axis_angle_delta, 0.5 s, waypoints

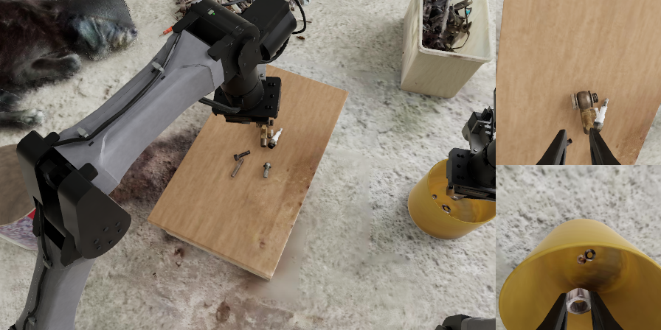R 270 -374 99, 6 -2 -100, -22 -97 0, 24. L 381 -11 172, 19 -17 -97, -17 -98 14, 24. Camera 2 -3 723, 46 1 -89, 0 -100 -1

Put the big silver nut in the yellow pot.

right position: 0.2 -0.3 0.2; rotation: 0.00 -0.55 -0.83 2.6; gripper: 1.9
left position: -0.6 -0.3 0.4; rotation: 0.39 0.06 -0.92 0.6; gripper: 2.4
